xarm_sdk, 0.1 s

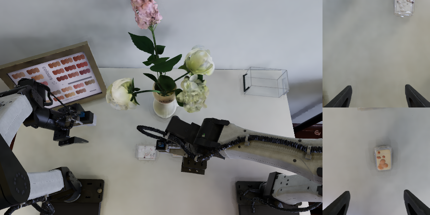R 111 -65 62, 1 6 -100, 99 -11 0, 79. L 188 279 70, 2 -56 -83, -100 -4 1, 79. Camera -19 27 791, 37 1 -93, 1 -100 0
right.set_servo_cartesian([110.5, -65.3, 61.8, 179.7, -3.6, 83.8])
right.set_gripper_position(711)
left.set_servo_cartesian([188.2, 279.3, 70.4, 179.4, -34.1, -87.2])
left.set_gripper_position(718)

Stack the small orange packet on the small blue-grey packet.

right.set_servo_cartesian([113.9, -114.8, 81.3, 181.0, -14.0, 78.5])
right.set_gripper_position(716)
left.set_servo_cartesian([188.2, 279.3, 70.4, 179.3, -34.1, -87.1])
left.set_gripper_position(723)
